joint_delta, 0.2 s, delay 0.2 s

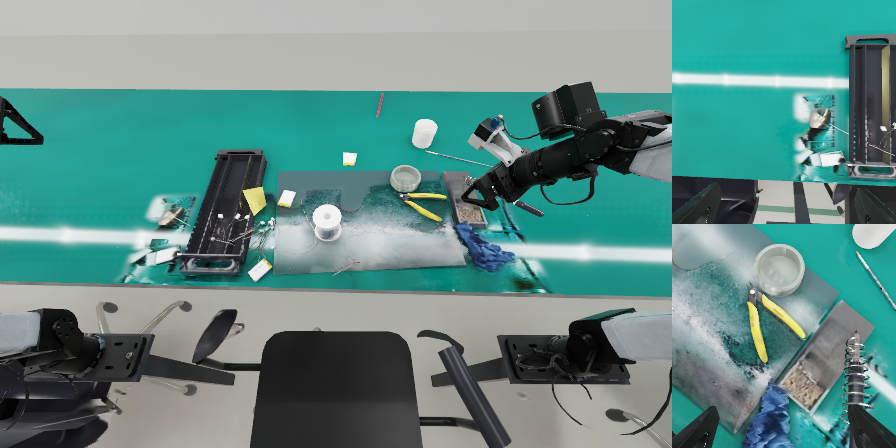R joints 15 79 58 -40 -12 -22, 314 -329 144, 39 32 -86, 63 -77 0, 95. L joints 13 77 96 -84 6 12, 274 493 310, 45 -1 -89, -1 -100 0, 95. Camera -67 -29 597, 53 1 -85, 1 -100 -1

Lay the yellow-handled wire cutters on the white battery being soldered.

R529556474598457448500
